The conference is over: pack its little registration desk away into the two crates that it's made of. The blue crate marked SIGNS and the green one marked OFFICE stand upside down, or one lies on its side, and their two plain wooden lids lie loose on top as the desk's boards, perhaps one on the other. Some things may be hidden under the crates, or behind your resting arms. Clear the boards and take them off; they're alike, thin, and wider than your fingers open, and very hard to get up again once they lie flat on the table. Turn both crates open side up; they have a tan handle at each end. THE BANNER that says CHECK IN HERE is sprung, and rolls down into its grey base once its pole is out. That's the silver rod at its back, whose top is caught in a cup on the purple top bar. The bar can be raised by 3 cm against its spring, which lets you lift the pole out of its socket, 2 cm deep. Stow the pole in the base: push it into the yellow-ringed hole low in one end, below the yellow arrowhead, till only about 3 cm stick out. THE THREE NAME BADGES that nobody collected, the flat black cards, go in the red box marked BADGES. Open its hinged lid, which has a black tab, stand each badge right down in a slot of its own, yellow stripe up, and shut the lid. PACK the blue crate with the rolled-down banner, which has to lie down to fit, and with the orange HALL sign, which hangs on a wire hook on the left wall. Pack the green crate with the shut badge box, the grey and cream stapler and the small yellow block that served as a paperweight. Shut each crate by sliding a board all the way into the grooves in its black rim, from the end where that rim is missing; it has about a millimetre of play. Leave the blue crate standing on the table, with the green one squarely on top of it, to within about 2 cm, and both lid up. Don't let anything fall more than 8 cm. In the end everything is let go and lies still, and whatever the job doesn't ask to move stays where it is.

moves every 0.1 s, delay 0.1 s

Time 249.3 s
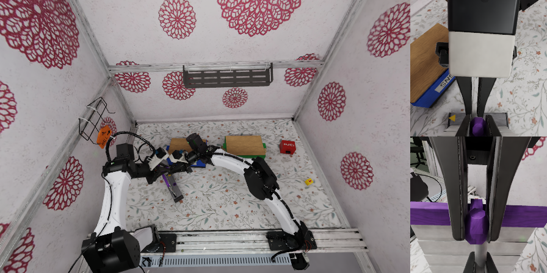C551 R450684346415523452450495586009 L452674346566564539551499414017

R502520495495499494493
R502519496495499495493 L500498501
R501517497496499496493 L500498501
R501516499497500497493 L500498501
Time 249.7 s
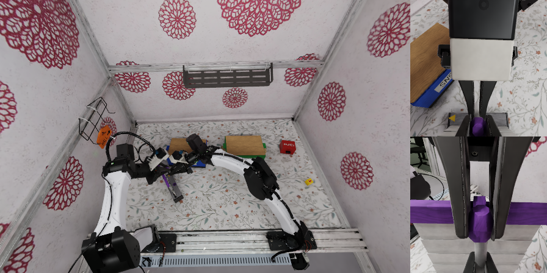C551 R451685345416523451449498586009 L452674345566564539551500414017

R501516499497500497493 L500498501
R500516499497500497493 L500498501
R500513500498500497493 L500498501
R499512500498500498493 L500498501
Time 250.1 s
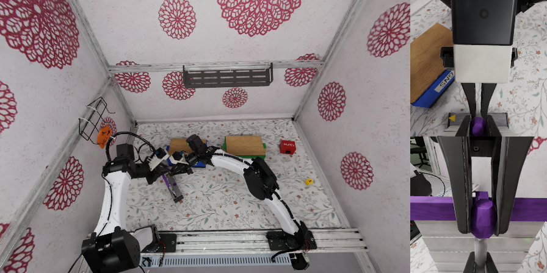C551 R451686345416524450449499586009 L452674345566564539551500414017

R499512500498500498493 L500498501
R499512500 L500498501
R499512500 L500498501
R499512500 L500498501
R499511500 L500498501
R499512500 L500498501
R499511500 L501498501
R499511501 L501498501
R499511501 L500498501
R499511501 L500498501
R499511501 L500498501
R500511501 L500498501
R499511501 L500498501
R499511500 L501498501
R499511500 L501498501
R500511501 L500498501
R499511501 L500498501
R499511501 L500498501
R499511501 L500498501
R499511501 L500498501
R499511501 L501498501
R500510501 L501498501
R500506500 L500498501
L500498501
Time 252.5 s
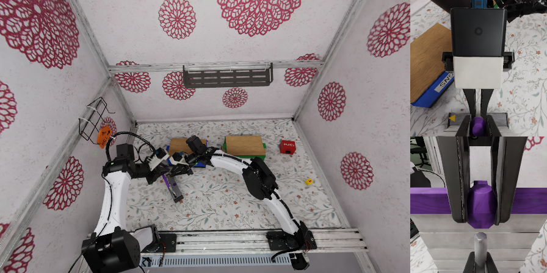C551 R451689345417524450449501586009 L452674345566564539551500414017

L500498501
L500498501
L500498501
L501498501
L501498501
L500498501
L500498501
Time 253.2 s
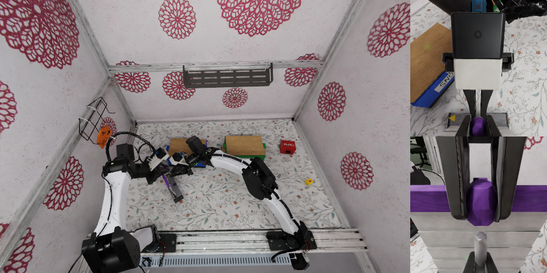C551 R451689345417524450449501586009 L452674345566564539551500414017

L500498501
L501498501
R510499507 L500498501
R521499513 L500498501
R532496518499503500493 L500498501
R539490521498507501493 L501498501
R544473520496514503493 L501498501
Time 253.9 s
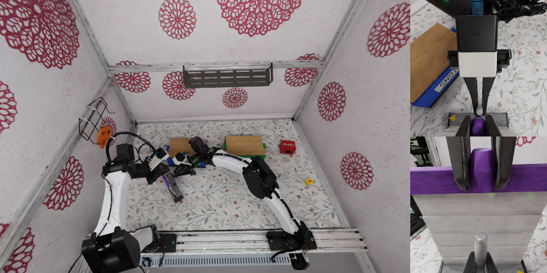C551 R458695348417525451451508587009 L452674345566564539551500414017

R542452518496520507493 L500498501
R539438516495525509493 L500512501
R536433521495530510493 L500527501
R536435524493533510493 L500539501
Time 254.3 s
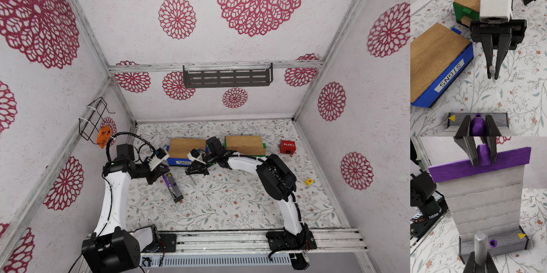C551 R473687349408520466469517593009 L452677345566564539551500414017

R538438527492535509493 L500544502
R539440527491537509493 L500544503
R541441528490537508493 L500544503
R543443527489538508493 L499545504
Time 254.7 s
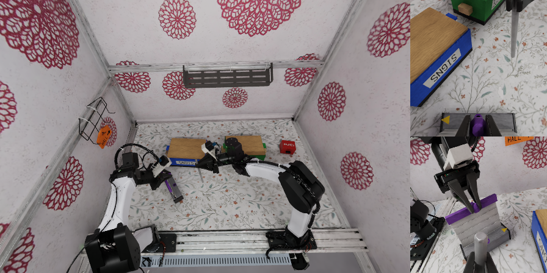C551 R485674352401514494498528596009 L452690345567563539551500414017

R545445528489538508493 L499546504
R547450527488539507493 L499543504
R549454527486539506493 L499539504
R551459526485539505493 L498532503
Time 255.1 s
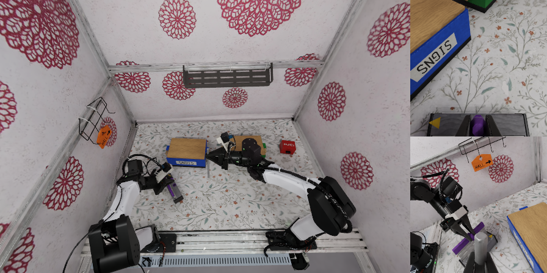C551 R498658356403509524525539589009 L453703345567563539551499414017

R553463526483539505493 L498529503
R555468525482540504493 L498520503
R557470525482540504493 L499513502
R552470523485536503493 L499508501
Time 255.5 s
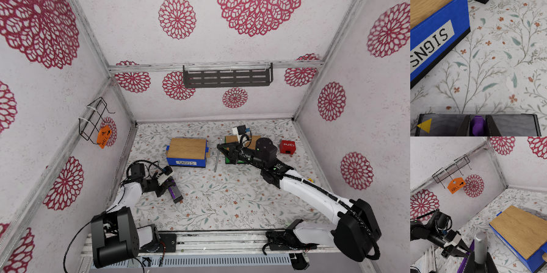C551 R511648359415513552550553569009 L453708345567563539551500414017

R548468521488533503493 L499507501
R539474517492526502493 L499507501
R533480513494521502493 L499507501
R525485510497516501493 L499507501
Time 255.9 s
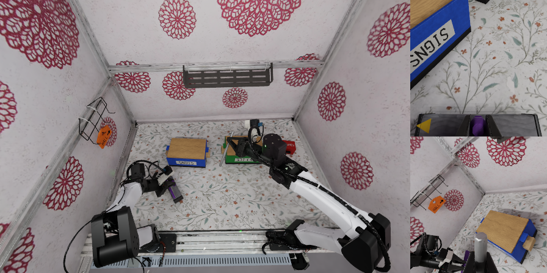C551 R520643363429519568563561549009 L453708345567563539551500414017

R519485507500512501493 L499507500
R515481506503509502493 L499506500
R513478505505507502493 L499504500
R512476504506506503493 L499504500
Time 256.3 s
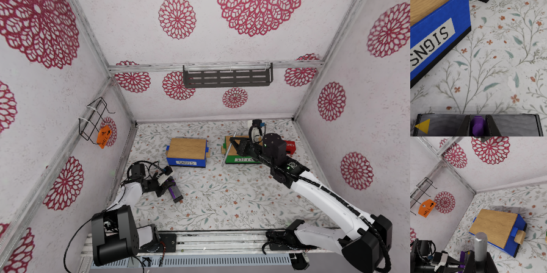C551 R522645364433523570566562543009 L453709346567563539551500414017

R511475504506506503493 L499504500
R511475504506506503493 L499503500
R511475504506506502493 L499503499
R511475504506506502493 L499503499
R511475504506506502493 L499503499
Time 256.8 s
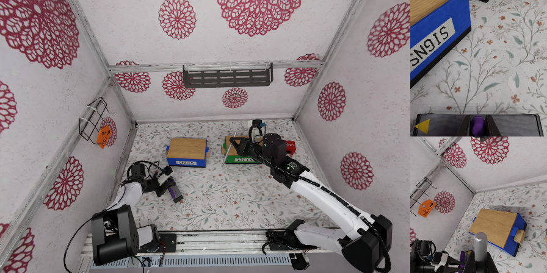C551 R522645364433524570566562542009 L453709346567563539551500414017

R511475504506506503493 L499503499
R511476504506506503493 L499503499
R511476504507506503493 L499503499
R511475504507506503493 L499503499
R511476504507505502493 L499502499
R511476504507505502493 L499502499
R511476504507505503493
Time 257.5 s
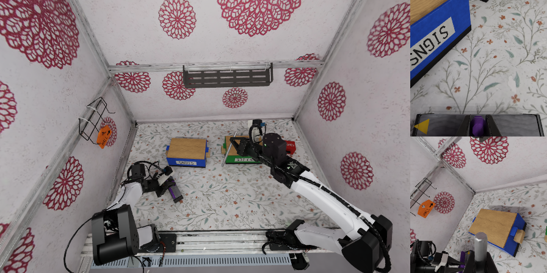C551 R522645364433524570566562542009 L453710346567563539551500414017

R510476503507505503493
R510476503507505503493
R510476503507505503493
R510476503507505503493
R510476503507505503493
R509477503506505502493
R506481503505504502493
R503487503503502501493
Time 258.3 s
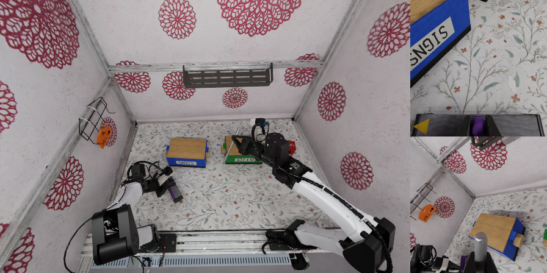C551 R524640365435519574566562542009 L453710346567563539550500414017

R502495502
R502497502
R501497501
R501497501
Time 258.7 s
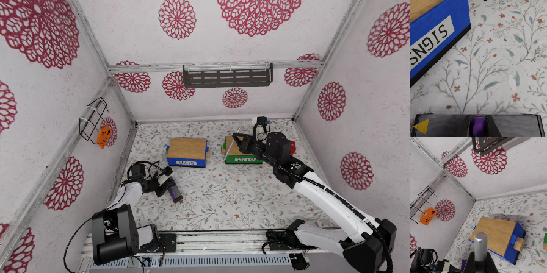C551 R525640365436519574566562542009 L452710345567563539550500414017

R500497501
R500497501
R500497501 L502501501497499503490
R500498501 L503501501495499507490
R500498501 L503502503491498514490
L504502503488499519490
L502503503485497523490
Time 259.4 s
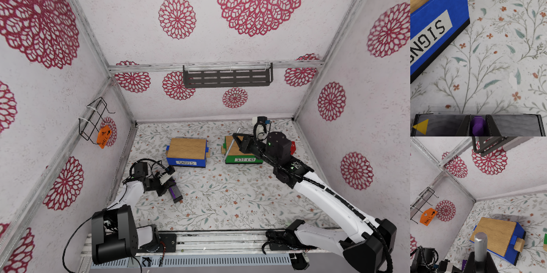C551 R525639365436519574566562542009 L454710346560572535549501413017

L500505502483496525490
L496508501482494526490
L494509500482493527490
L492510498483493528490
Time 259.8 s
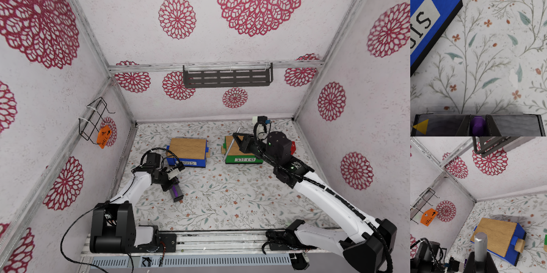C551 R525639365435518574566562542009 L458711348543588522547500411017

L490511497483493529490
L488513496482493530490
L486514495482493531490
L484515493482492531490
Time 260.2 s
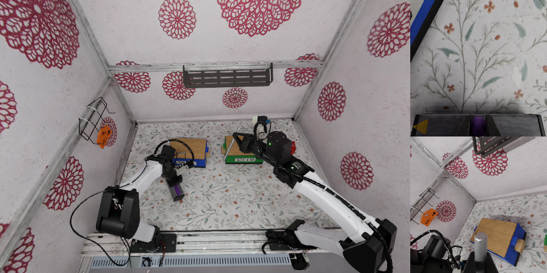C551 R525639365436518574566562542009 L460713350521597510544500410017

L482516491482491532490
L480518489482491532490
L478520487481492533490
L475521484480492534490
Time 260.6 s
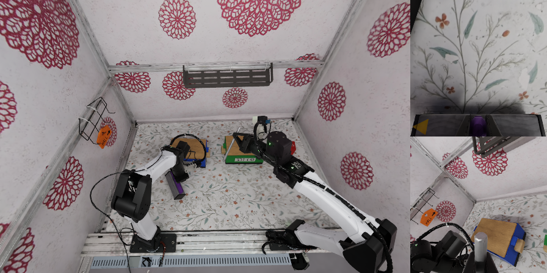C551 R525639365436518574566562542009 L462716352495600497546500411017

L472523482479493536490
L471522480481493534490
L469521478482494531490
L469517477484495527490
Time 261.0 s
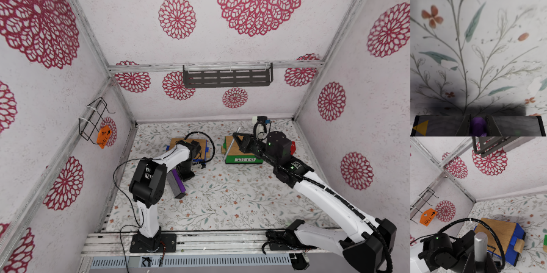C551 R525639365436518574567561542009 L461720352475596486548500412017

L474512480486496522490
L483505485491497515490
L489501488494497510490
L491499490496497507490
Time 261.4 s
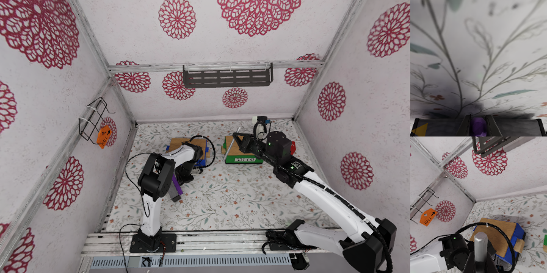C551 R525639365436518574567561542009 L457723349462590478549499413017

L492499490496497507490
L492499490496497507524
L492498490496497507524
L492498490496497506518
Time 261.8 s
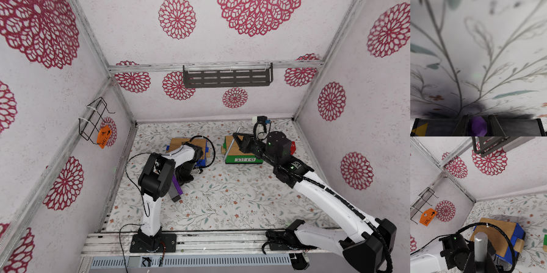C551 R525639365436518574567561542009 L457724349462590478549500413039

L492498490496497506500
L492497490496497506500
L492497490496498506500
L492488490496498506500
L492479490496498506500
L492467490498498505500
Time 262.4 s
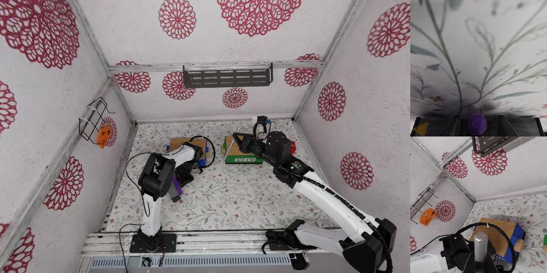C551 R525639365436518574567561542009 L457723349462590478549499413040

L492456491501498504500
L492439491511497501500
L493426492521496498500
L491428492525491496500
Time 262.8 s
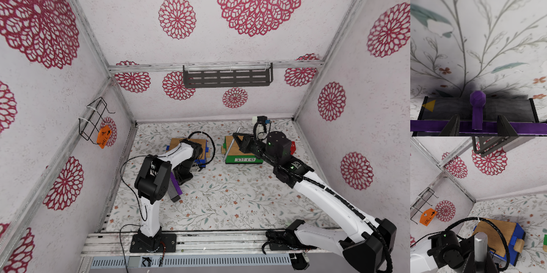C551 R525639365436518574567561542009 L456710350465593487550506414040

L489439491524486496500
L487466490516476497510
L486486491511468497510
L486498491507462495513
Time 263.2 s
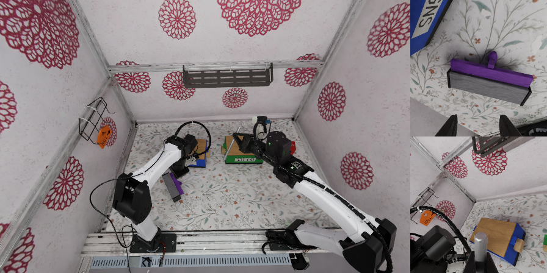C551 R525639365436518574567561542009 L455695349473596505563522425049

L486499492508458493508
L489496494510456491511
L491495496511456491508
L492496497511456490511
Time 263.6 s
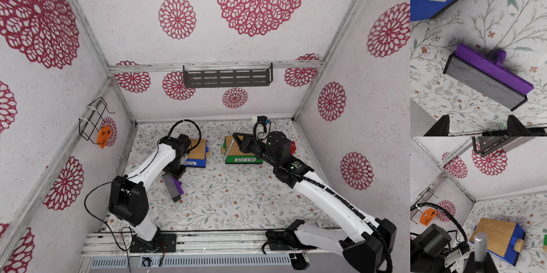C551 R525639365436518574567561542009 L451695348478598502588520456064

L491497497511455490508
L492497497511455490511
L492496498511455490508
L493496499511455490511
